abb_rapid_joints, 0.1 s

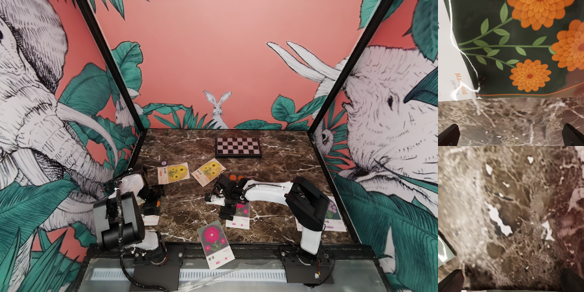R joints 57 109 67 -33 -7 -24, 196 31 20, 2 27 -96, 99 -15 -2, 88. L joints 18 84 45 -55 12 -71, 206 336 43, 1 -23 -97, 100 0 1, 94. Camera -124 61 883, 64 0 -77, 0 -100 1
T_ROB_R: MoveAbsJ [56.6,109.0,66.5,-33.0,-7.1,-24.3], vmax, fine, tool0;
T_ROB_R: g_MoveTo 88.4;
T_ROB_L: MoveAbsJ [18.2,84.3,45.5,-54.8,11.9,-70.9], vmax, fine, tool0;
T_ROB_L: g_MoveTo 93.8;

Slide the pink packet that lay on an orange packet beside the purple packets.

T_ROB_R: MoveAbsJ [56.6,109.0,66.2,-33.2,-7.2,-24.2], vmax, fine, tool0;
T_ROB_R: g_MoveTo 88.9;
